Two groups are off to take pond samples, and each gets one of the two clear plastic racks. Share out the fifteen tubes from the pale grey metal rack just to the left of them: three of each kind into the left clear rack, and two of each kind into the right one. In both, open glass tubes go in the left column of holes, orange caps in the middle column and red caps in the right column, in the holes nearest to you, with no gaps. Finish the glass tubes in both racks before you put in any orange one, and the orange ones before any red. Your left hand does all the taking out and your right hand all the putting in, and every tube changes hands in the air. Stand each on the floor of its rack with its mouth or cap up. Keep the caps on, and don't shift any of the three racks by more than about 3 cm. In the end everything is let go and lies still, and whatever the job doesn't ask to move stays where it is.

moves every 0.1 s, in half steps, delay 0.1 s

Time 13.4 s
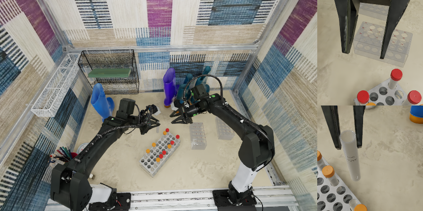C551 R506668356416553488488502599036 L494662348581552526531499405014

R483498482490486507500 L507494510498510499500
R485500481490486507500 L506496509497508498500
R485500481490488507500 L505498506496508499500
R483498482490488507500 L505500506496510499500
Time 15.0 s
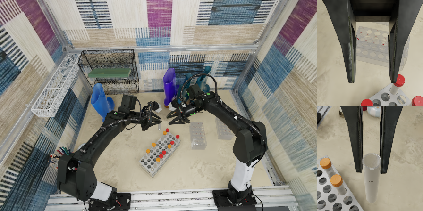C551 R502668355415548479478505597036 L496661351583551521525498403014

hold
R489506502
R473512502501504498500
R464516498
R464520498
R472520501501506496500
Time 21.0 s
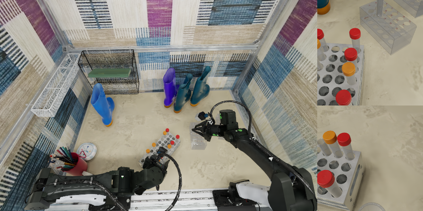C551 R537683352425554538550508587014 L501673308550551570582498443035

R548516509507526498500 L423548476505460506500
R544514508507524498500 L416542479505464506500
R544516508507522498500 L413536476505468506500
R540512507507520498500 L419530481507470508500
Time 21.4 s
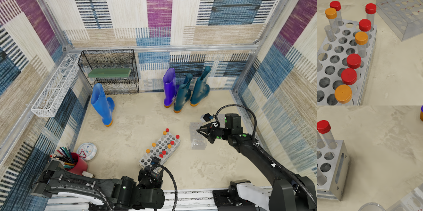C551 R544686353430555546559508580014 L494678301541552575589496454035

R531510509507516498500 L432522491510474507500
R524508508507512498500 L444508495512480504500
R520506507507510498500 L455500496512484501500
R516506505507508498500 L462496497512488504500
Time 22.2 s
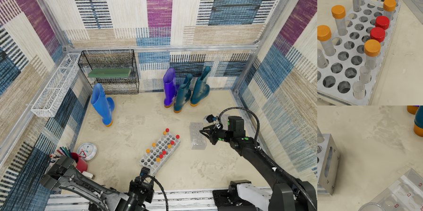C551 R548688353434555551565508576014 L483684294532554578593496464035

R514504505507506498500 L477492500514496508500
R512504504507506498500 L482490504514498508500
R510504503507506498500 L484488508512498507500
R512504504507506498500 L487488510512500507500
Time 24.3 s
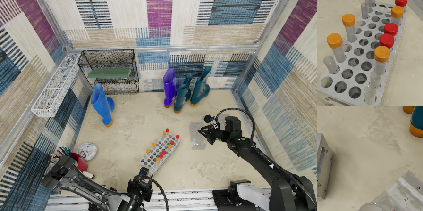C551 R546690355436555553566505575014 L482683297529551581594500466035

R494488518505504504500 L530534540
R495494514 L535538534501506498500
R494496508 L535532517500508497500
R495502506 L532532511495508496500
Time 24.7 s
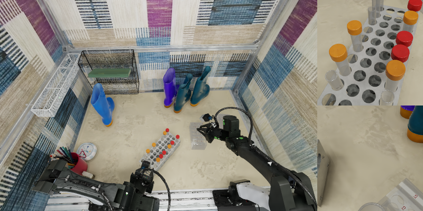C551 R545690357436554555567503574014 L482687305527549583594503467035

R495506504 L528532509495506494500
R495510504 L521532509492504494500
R496516502 L519532505492504494500
R496522499 L519530502493504492500
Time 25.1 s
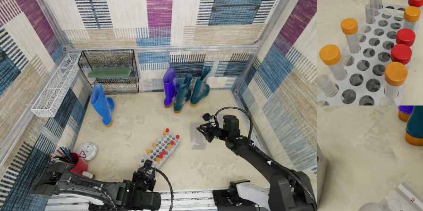C551 R545689358436553556567502574014 L484691307527549583594504467035

R497524498 L514532501492504494500
R495526496 L511532498494502495500
R495526496 L511530498494502495500
R495522496 L511526496494502495500
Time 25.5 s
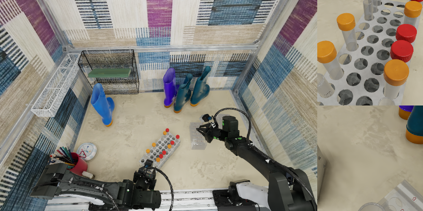C551 R545692358436553556567502574014 L484693308528549583594504466035

R496520499 L510522497494502495500
R496518499 L510520497494502495500
R494516498 L507520498494502495500
R495516496 L507518498492502497500
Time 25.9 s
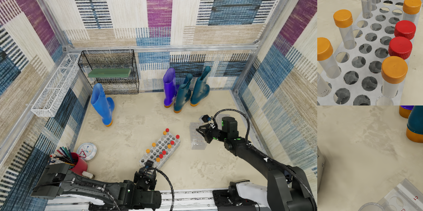C551 R545693359436553556567502574014 L485695308528548583594504466035

R496514495494502501500 L507516498492502497500
R498514496493502502500 L507514498494502495500
R498514496493502502500 L508514496494502495500
R498514496493502502500 L505512496495502496500
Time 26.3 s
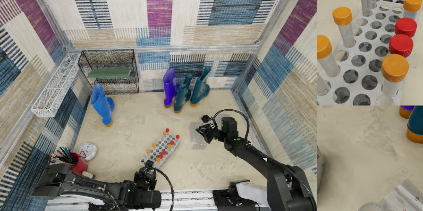C551 R545693359436553556567502574014 L485695308528549582594503466035

R498512496 L504508498
R498510496 L503506500
hold
hold
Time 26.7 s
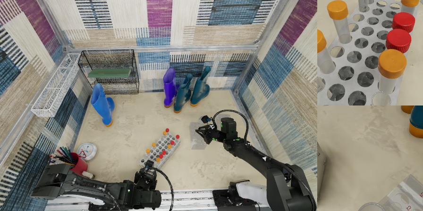C551 R544695358436554555567505574014 L486697307530550581594501465035

hold
hold
hold
R499506502502500497500 L497500500500500500475
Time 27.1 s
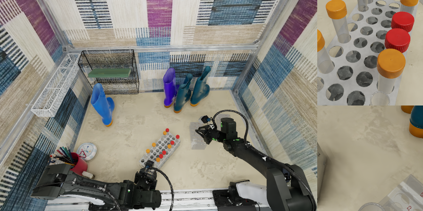C551 R544695358436554555568505573014 L486697307530550581594501465035

R500514503 L500500500500500500475
R500532503502500494500 L497498500500498500486
R502544504502500491500 L497494500500498503500
R500544503502498491500 L496480499
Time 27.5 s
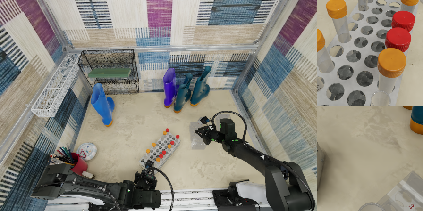C551 R544699358437555555568505573014 L486697307530550581594501465014

R499536504504498491500 L493464500
R498520506506498492500 L494436498500500503507
R499510504506498495500 L496410499
R500502503505498496500 L497426498
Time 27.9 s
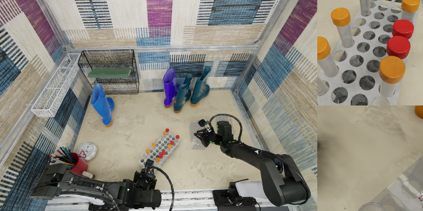C551 R544705358439558554568504573014 L485692308529551581594503465014

R500500503505498496517 L492426497
R500500503502498497517 L490426497501500506500
R502500501502498497511 L492424497
R501500498 L500416497
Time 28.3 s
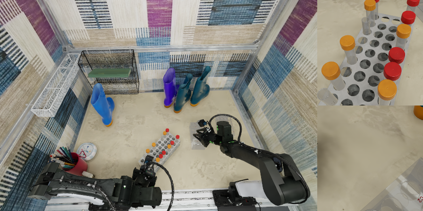C551 R544705358439558554568503573030 L485681308528551581594503465014

R504500495 L504416498502504501500
R504500495 L506424499
R511494486498498499500 L525432514500510500500
R519488479 L541444526502518501500
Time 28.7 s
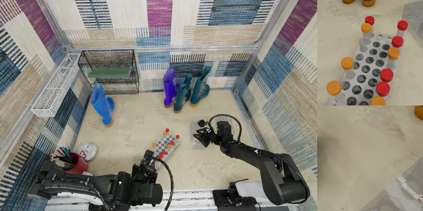C551 R544706358439558554567502574030 L487669308530551581593501464014

R522484471 L557442534500522500500
R520476470494496501500 L573446540501528496500
R515472466492494501500 L586448545502534491500
R511466468490492503500 L590458553502536491500
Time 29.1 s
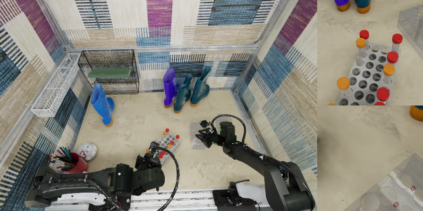C551 R547703355440558555568500574030 L492665315532553579591504460014

R507464478495492504500 L581462536503534490500
R487444488496486505500 L575462534504536488500
R470432490495478506500 L568460536504538485500
R458418493497472508500 L562460547504536485500
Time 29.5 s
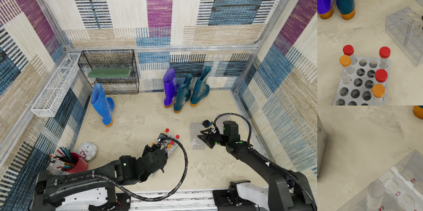C551 R548698353439560552566501575030 L500665322540555573586505449014

R449412491498468509505 L557462541502538487500
R444420485494464508505 L551460531504542485500
R442426481491462508500 L544454528505542484500
R459450481491472506500 L540452517508534483500
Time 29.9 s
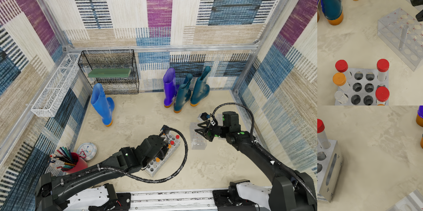C551 R541684355431557545555500584035 L503667331548557566579503439014

R456450479492470507500 L535452517506536485500
R452448481492466507500 L530454520508538486500
R445436486494464508500 L522452527508536486500
R436440489496458509500 L515452529509542484500
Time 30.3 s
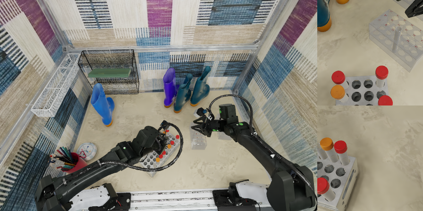C551 R534676355425556535543502590035 L503667335556558559572502430014

R426454484496452509500 L514452528508550483500
R420476482493448510500 L504452531509554484500
R420488480493446510500 L502450527509558484500
R424490478493446510500 L503454520510562487500
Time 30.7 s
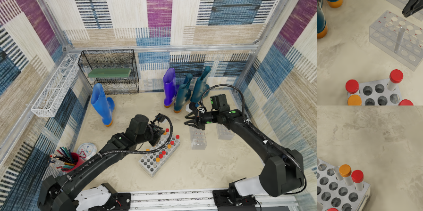C551 R523670357418555518522502597035 L499667343565558549561499421014

R430486477493448510500 L502458514507560488500
R448484476494458508500 L507464500507550488500
R459484474493464510500 L512468494506544489500
R467486475491470508500 L515468494506538489500
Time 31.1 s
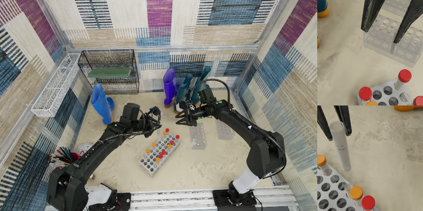C551 R512671357416554499500502600035 L496665348575556536544498410014

R466486479491472508500 L512466504507532490500
R470488480491476508500 L510468507506528492500
R476488479490478507500 L509470502504524491500
R486486479490484507500 L511472498504520491500
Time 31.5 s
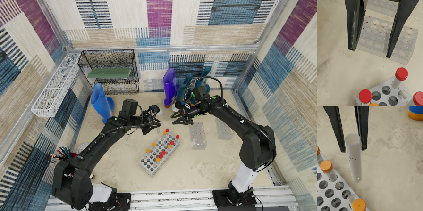C551 R507671357416553489488502599035 L496665350579555527534498406014

R486484482491486506500 L510474497504516491500
R486486482491488506500 L509472502503514492500
R482484487491488506500 L510470507504512491500
R482488487490488507500 L508470509504512491500
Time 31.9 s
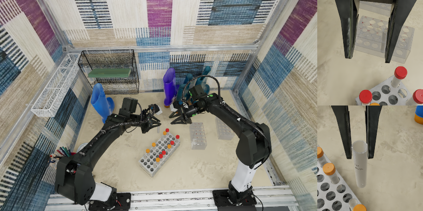C551 R504670357416553485483501599035 L495665351580555524530498405014

R488488486490490507500 L509472504503510492500
R494488485490492507500 L510472500502510491500
R496486485488494506500 L511470496502508491500
R496484485491496506500 L511472496502508491500
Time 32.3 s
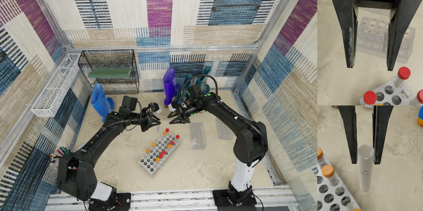C551 R503670357416552483481501598035 L495664352580555523528498404014

R496486485489496504500 L510474497503508492500
R496488485489496504500 L510472497504508491500
R497488488491496506500 L510476497503506492500
R499492492492498504500 L507486498502504494500
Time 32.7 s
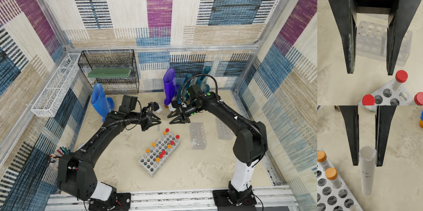C551 R503669356416551481479503598035 L496662352582553521526498404014

R499498494 L503492500
L502496501
L500496503
L500498503
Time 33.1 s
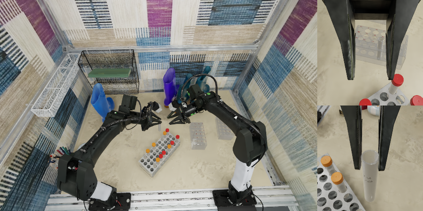C551 R502668355415549479478505597035 L496661351583552520525497403014

L500498503
hold
hold
hold
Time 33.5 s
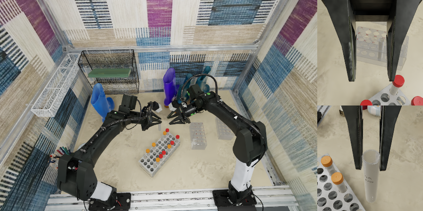C551 R502668355415549479478505597035 L497661351584551520524498403014

hold
hold
R486506502503502500500
R472510501
R462514497
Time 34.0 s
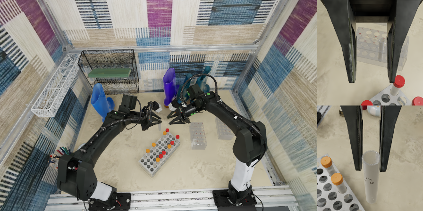C551 R501668355415549479478505597035 L497661351584551520524498403014

R462520494
R470524497501504496500
R476522502501506496500
R481518505501506496500
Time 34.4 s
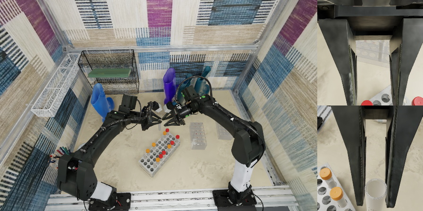C551 R495669352415547477477505597035 L497661351584551520524498403014

R488518506502506494500
R489518504502506494500
R489520502502504494500
R487520500502504494500
